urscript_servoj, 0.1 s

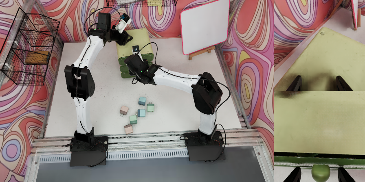R joints 51 109 84 -18 36 26, 393 34 182, 83 11 -55, 14 -99 2, 54. L joints -15 123 119 -36 30 24, 541 75 244, 51 -65 -56, -79 -61 -1, 51. Camera -188 39 933, 47 0 -88, -4 -100 -2
servoj([0.8909, 1.9067, 1.4672, -0.3151, 0.6268, 0.4600]) # right
rq_move(110) # right
servoj([-0.2539, 2.1512, 2.0787, -0.6296, 0.5312, 0.4124]) # left
rq_move(117) # left

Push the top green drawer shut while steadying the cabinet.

servoj([0.8812, 1.9049, 1.4696, -0.2795, 0.6295, 0.4543]) # right
rq_move(112) # right
servoj([-0.2524, 2.1635, 2.0825, -0.6544, 0.5257, 0.4069]) # left
rq_move(119) # left
